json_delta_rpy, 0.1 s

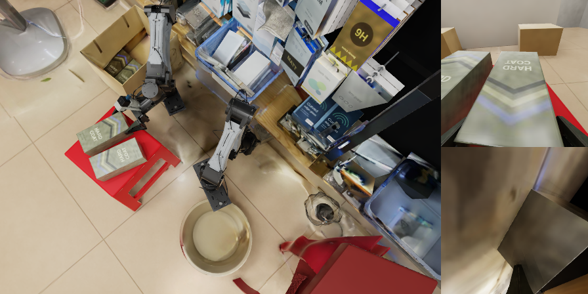R 289 -122 42, 77 -6 -63, 59 44 68, 0. L -214 99 326, -97 -19 -18, -19 98 -2, 91. Camera -43 -405 1304, 12 25 -96, 90 -43 0

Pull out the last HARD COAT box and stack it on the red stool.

{"right": {"position": {"x": -0.1, "y": -4.7, "z": 0.8}, "rotation": {"roll": -0.2, "pitch": 0.2, "yaw": -0.5}}, "left": {"position": {"x": -0.1, "y": -0.4, "z": 0.0}, "grip": 1.00}}
